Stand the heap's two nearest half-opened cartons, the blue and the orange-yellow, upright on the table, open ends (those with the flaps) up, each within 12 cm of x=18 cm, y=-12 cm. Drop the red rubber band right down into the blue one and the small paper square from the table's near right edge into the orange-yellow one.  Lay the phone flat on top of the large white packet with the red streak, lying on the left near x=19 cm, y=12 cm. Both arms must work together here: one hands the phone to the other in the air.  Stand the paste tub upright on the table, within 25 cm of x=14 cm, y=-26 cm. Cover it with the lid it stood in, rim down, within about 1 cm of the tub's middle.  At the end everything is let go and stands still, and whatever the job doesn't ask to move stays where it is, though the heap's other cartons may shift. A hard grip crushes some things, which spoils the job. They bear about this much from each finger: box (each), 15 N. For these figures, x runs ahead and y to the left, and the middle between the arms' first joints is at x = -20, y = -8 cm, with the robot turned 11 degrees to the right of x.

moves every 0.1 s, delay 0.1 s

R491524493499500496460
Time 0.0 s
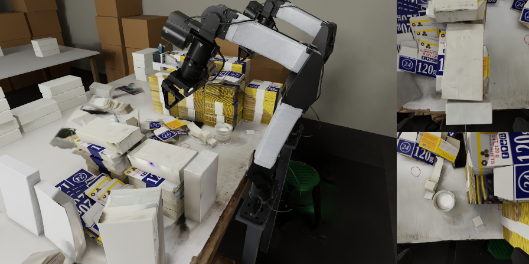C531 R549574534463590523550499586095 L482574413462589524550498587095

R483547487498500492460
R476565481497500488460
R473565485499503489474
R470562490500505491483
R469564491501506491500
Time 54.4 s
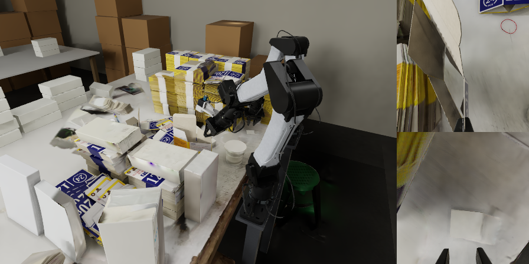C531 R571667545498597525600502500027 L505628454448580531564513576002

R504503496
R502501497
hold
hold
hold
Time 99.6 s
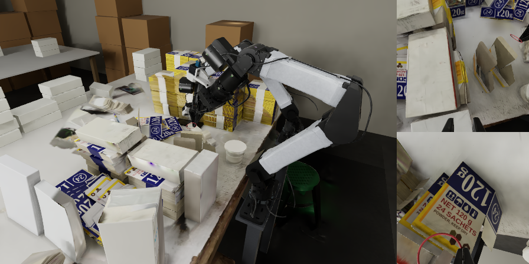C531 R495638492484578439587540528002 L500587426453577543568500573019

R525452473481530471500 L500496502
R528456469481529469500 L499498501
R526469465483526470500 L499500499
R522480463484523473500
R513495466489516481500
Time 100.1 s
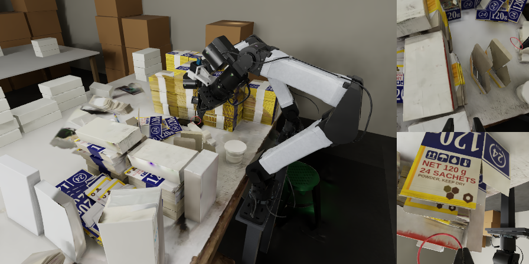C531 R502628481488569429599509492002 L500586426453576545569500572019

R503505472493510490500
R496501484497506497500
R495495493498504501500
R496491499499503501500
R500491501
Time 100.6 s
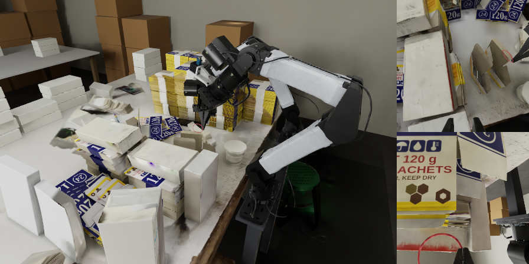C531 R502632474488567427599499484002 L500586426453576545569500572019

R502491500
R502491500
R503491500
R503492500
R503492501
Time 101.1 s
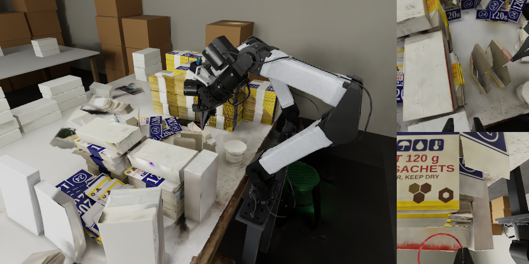C531 R502631474488567426599499483002 L500586426453576545569500572019

R502495500
R502498500
hold
hold
hold
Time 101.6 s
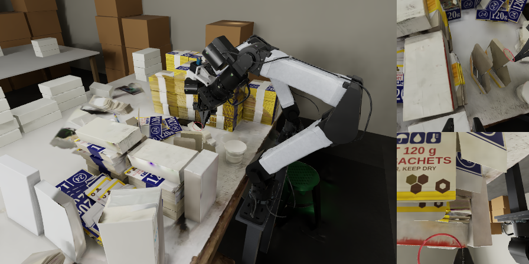C531 R503630474488566426599499483002 L500586426453576545569500572019

hold
hold
R499501500500500501514
R499501500500500501514
R499501500500500501508
R499501500
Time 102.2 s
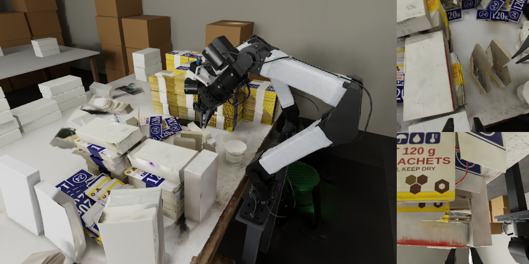C531 R503630474488566426599499483015 L500586426453576545569500573019

hold
hold
hold
hold
hold
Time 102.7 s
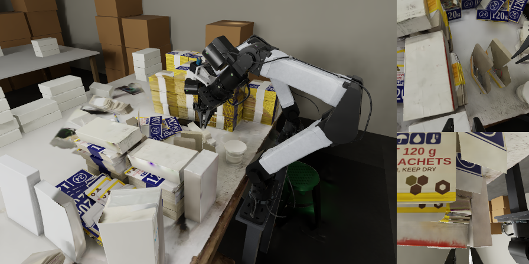C531 R503630474488566426599499483015 L500586426453576545569500573019

hold
hold
R503488508500500500485
R506476516500500500485
R505472529505497503500
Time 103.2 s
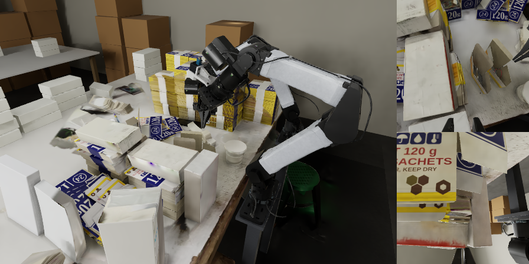C531 R504629475488566426598498483000 L500586426453576545569500573019

R501470539509494507500
R497486546518487512500
R497504551525482513500
R496519554531479513500
R494529557533477513500
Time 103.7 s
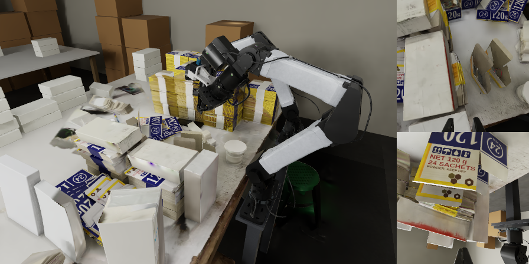C531 R500620491482576438598519495000 L500586426453576545569500573019

R492535561535476511500
R488536564536475510500
R484533567538475510500
R482531569538474509500
R481530571539474507500
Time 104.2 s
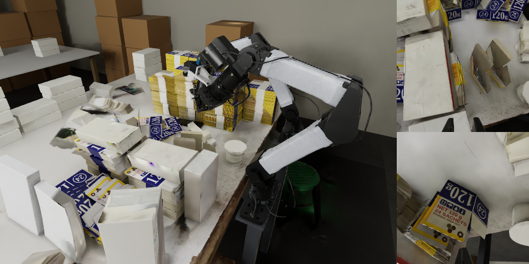C531 R498629510483592466591528531000 L500586426453576545569500573019

R480531573540474505500
R479531574541474502500
R479529576541474500500
R478527578541475497500
R478526579542476495500
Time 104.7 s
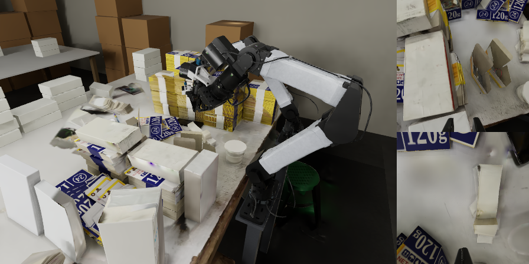C531 R492639532484599501575512565000 L500586426453576545569500573019

R478524580542477492500
R479524580542478489500
R478524583542480486500
R479525584541482484500
R482528576534487486500
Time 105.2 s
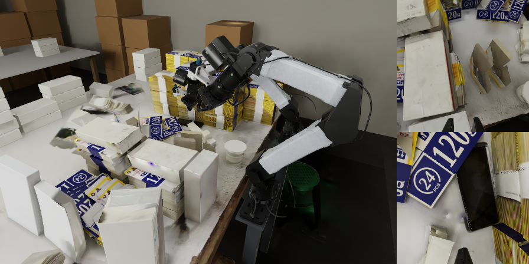C531 R484650556489591539553472580000 L500586426453576545569500573019

R487531566527491489500
R490534556519495493500
R490536549513498496500
R491525535510499498500
R495515523508500499500
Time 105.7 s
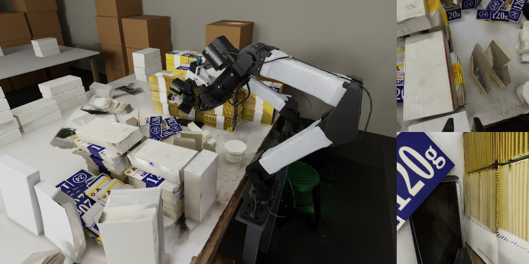C531 R481663575492584554542454578000 L500586426453576545569500573019

R498506513507500499500
R497502511506501500500
R498503510506502499500
R499503509505502499500
R499504508505502499500
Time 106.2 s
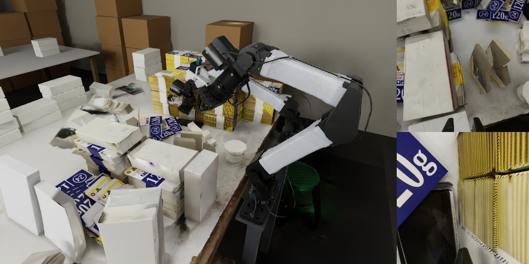C531 R480663577492582556542452577000 L500586426453576545569500573019

R501506504503501499500
R501505502
R500502501
hold
hold
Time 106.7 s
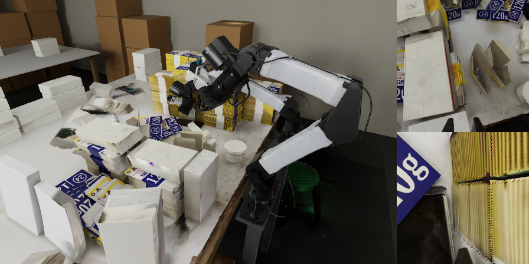C531 R480664578493580559543449575000 L500586426453576545569500573019

hold
R501501499
R501501499
R501502499
R501501499
hold
R501501499
R501508504
R501515509501501499500
R501521512
R500521516503501499500
R500513515503501500500
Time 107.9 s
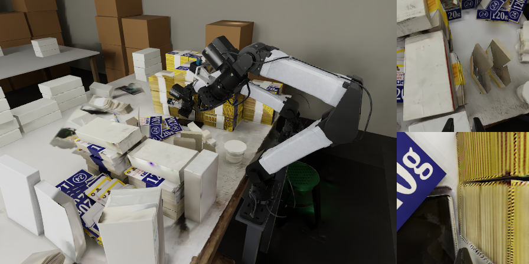C531 R481672579495581558541448575000 L500586426453576545569500573019

R498504513504501502500
R496499510503501502500
R495499508503501503500
R496503506
R498506505
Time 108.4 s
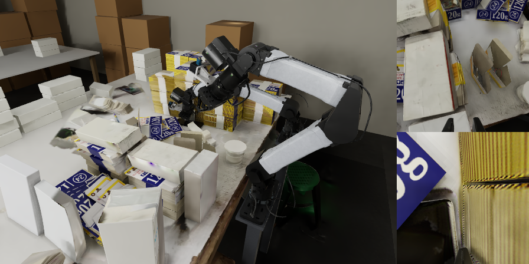C531 R481675581495580560542447574000 L500586426453576545569500573019

R498507505
R499509504
R500509503
R501509502
R501509501
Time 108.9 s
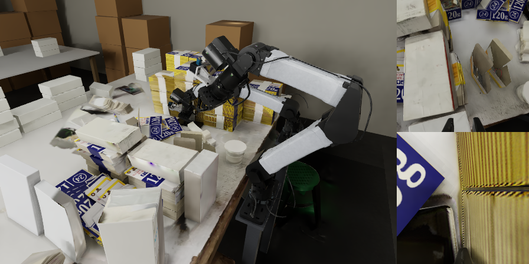C531 R480676582494579562543446573000 L500586426453576545569500573019

R502509501
R502509501
R502509500
R502508500
R502508500
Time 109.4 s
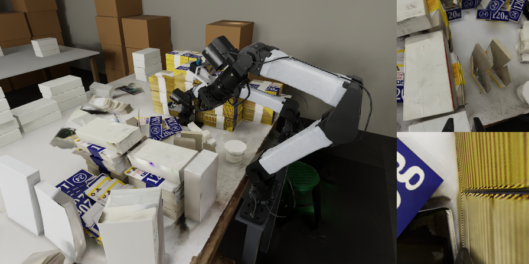C531 R480676583494578563543445572000 L500586426453576545569500573019

R503508499
R503508498
R504507498
R504507498
R504507498
R504502499
R504497499
R504497500
R505496501
R505498501
R505499501
R505501501
R505503501
R505505501
R505507501
R505507501
R505507501
R505507501
R505507501
R504507501
R505507501
R504507501
R505507501
R505507501
R505507501
R505507501
R504507501
R505507501
R504502501
R504498500
R504495500
R505492501
R505492501
R505493501
R505493501
R505493501
R505493501
R505493501
R504493501
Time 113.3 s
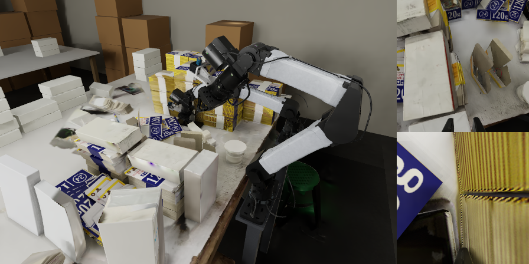C531 R479676583494578563543446572000 L500586426453576545569500573019

R504493501
R504493502
R504493503
R504493503
R504493503
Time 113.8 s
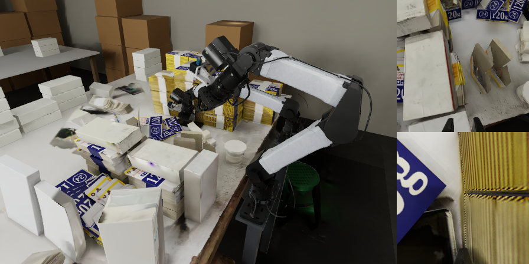C531 R479676582492580560542448574000 L500586426453576545569500573019

R503493504
R503494504
R503494504502501499500
R502494504
R502494504
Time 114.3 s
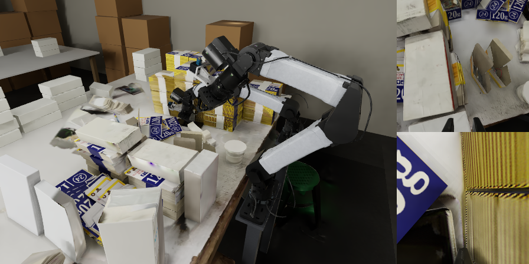C531 R480676582493580559542449575000 L500586426453576545569500573019

R501494505503501499500
R501494505503501499500
R500494502503501500500
R499495500
R499495500
R497495500
R496495501
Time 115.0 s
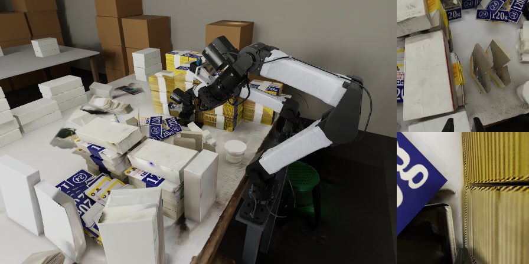C531 R481676581495580559540447575000 L500586426453576545569500573019

R494495501502501502500
R493494501502501503500
R492494502502501504500
R491494502502501504500
R491494502502501504500
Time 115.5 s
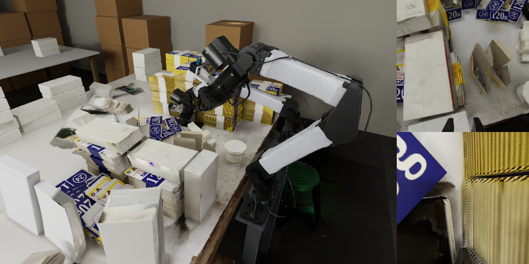C531 R482676581497581559540447575000 L500586426453576545569500573019

R491494502502500504500
R491495502502500504500
R492496502502499503500
R492496502502499503500
R493497502502499503500
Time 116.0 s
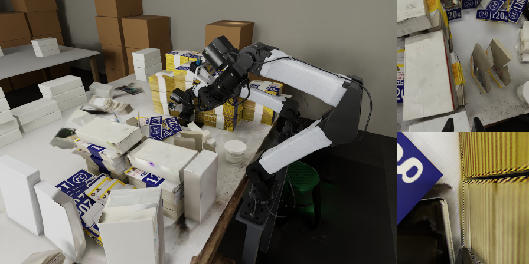C531 R482675581497580559542447574000 L500586426453576545569500573019

R493497501502499502500
R495499500
R497500500
R499502499
R499503498
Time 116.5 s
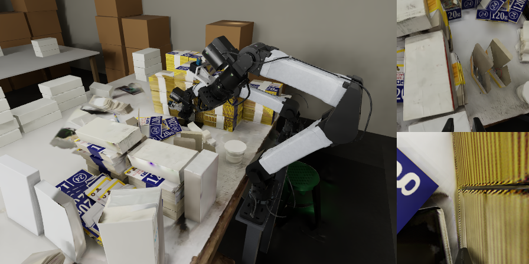C531 R480674582495579561543447573000 L500586426453576545569500573019

R500503498
R500503498
R501504497
R501504497
R501504498
R501504498
R501506498
R501508498
R501510498
R501512498
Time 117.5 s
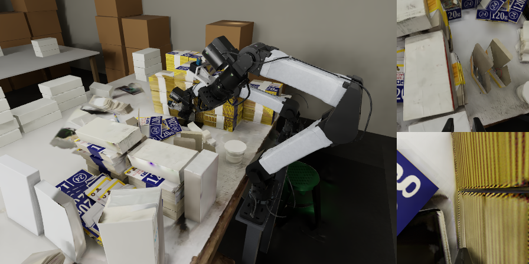C531 R480674582494578562543446573000 L500586426453576545569500573019

R502514498
R503515498
R503513497
R503511497
R503509497
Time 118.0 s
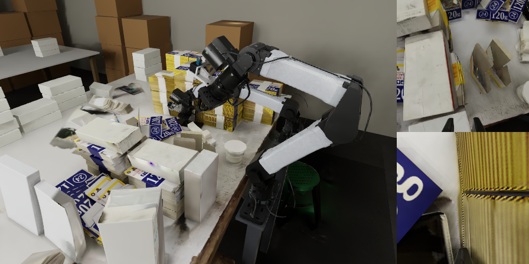C531 R479676583494578562543446572000 L500586426453576545569500573019

R503508497
R503508497
R503508497
R503508497
R502506497
R502505497
R502505497
